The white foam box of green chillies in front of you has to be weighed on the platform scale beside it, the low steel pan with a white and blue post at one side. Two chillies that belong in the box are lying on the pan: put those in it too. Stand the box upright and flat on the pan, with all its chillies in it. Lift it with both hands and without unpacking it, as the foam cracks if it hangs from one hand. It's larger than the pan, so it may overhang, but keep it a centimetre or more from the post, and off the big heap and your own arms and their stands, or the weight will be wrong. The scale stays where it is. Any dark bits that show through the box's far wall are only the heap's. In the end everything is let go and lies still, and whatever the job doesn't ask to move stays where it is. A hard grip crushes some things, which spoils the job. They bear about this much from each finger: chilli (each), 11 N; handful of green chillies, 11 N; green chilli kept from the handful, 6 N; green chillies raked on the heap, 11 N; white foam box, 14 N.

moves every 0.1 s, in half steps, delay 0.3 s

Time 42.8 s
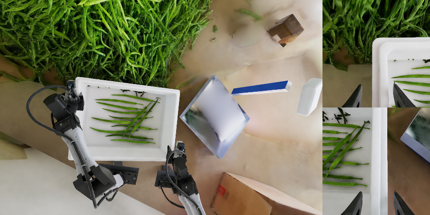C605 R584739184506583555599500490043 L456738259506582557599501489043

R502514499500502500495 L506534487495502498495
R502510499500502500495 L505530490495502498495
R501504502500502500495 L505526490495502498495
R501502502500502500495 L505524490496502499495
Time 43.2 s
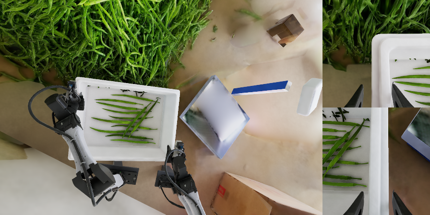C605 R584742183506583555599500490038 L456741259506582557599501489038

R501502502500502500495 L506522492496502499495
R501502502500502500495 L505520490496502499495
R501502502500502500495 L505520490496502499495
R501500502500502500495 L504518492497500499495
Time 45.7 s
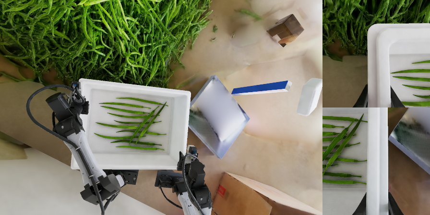C605 R592717180507587548599498490024 L464723254509588546599495489024

R507430519518500502500 L507390519524498509500
R500448517518502502500 L500406517522498509500
R500456513516502503500 L501416515522498507500
R500456513516502503500 L501416515522498507500
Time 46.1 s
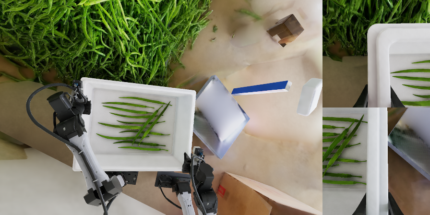C605 R595710181507587549599498490024 L467717254510588546599495489024

R500456513516502503500 L501416515522500507500
R499460511513502502500 L500424513520500508500
R501472508511502502500 L501446508515500506500
R501486504505502502500 L501476504506502504500
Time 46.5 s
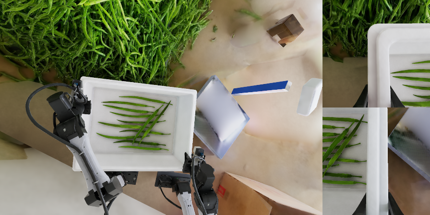C605 R595708181507586550599498490024 L467714255509587548599496489024

hold
L501506504
L501508502
L501508502
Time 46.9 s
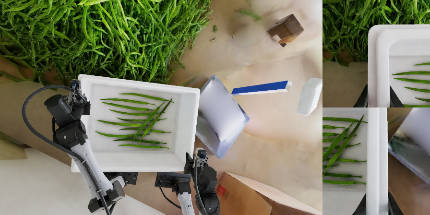C605 R595704183506584554599500490024 L467705256506583555600499490024

L498508501
L498508501
L498508501
L498508501
L498508501
L498508501
R514500497 L515506499
R528498497 L529506498
R551498493 L554504496
R564496491501498496500 L566504488
R572496488501494496500 L571498480
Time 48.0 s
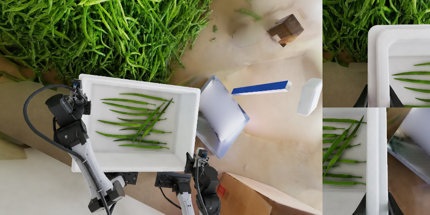C605 R596704183506584554599501488024 L468705257507583555599500489024

R572496488501492496500 L573492477500494500500
R573496490501492497508 L572492475500494500500
R568498489499490498500 L570494476498494501500
R568500489499490498500 L570496476498492501500
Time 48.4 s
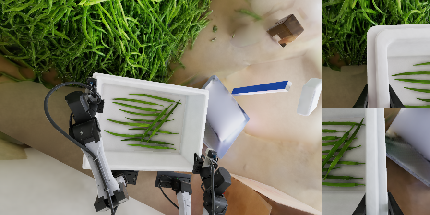C605 R608703181507583555599502484025 L482705258509583554599499484024

R568502487499490498500 L569496478498492501500
R568502487499490498500 L567496479498492501500
R566502488500490500500 L567496481498492501500
R566504490500490500500 L567498481498492501500
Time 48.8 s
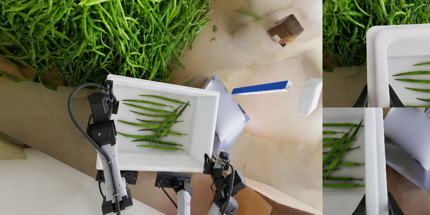C605 R622702179509583555598501482025 L496704257510583554599499483024

R566504490500490500500 L565498480500492500500
R564504489500490500500 L565498480500492500500
R564504489500490500500 L565496480500492500500
R564506489502490499500 L564496482501492502500
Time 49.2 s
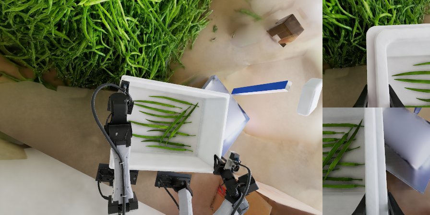C605 R636701177510583554598501480025 L511704257511583554598499482024

R564506491503490501500 L564496484501492502500
R562508489501492502500 L565496486501494502500
R563508491501492502500 L566496490501494502500
R561508492503492503500 L568496494501494502508
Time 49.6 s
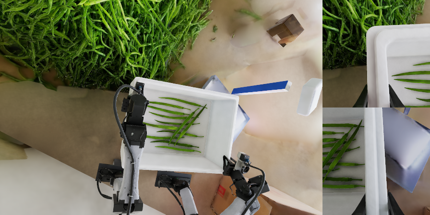C605 R649701174511583554598501479025 L525704255512584554598499481024

R563508491503492503500 L571498497
R563510491501492502500 L571504497497494503500
R561512492501492502500 L570508495496494501500
R561514494501492502500 L568510496496492501500
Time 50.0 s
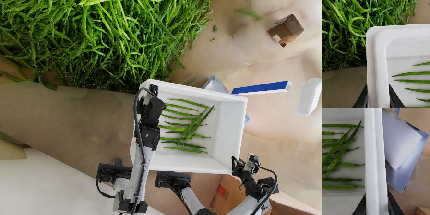C605 R663700172512583554598501478025 L539702254512583555598499479025

R563512493501492502500 L570508495496492501500
R565514492501492504500 L570508495496492501500
R565514492503492503500 L572508494498492501500
R566514494503490503500 L570510495499492503500
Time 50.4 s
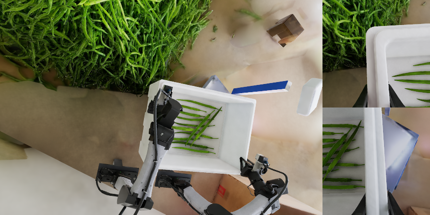C605 R676701170513583554597501477025 L554703253513583555597500478025

R564514495503490503500 L568508496499492503500
R536514500503490503500 L539508497499492503500
R530518502503490503500 L531510498499492503500
R529516505503490503500 L529510498497490503500
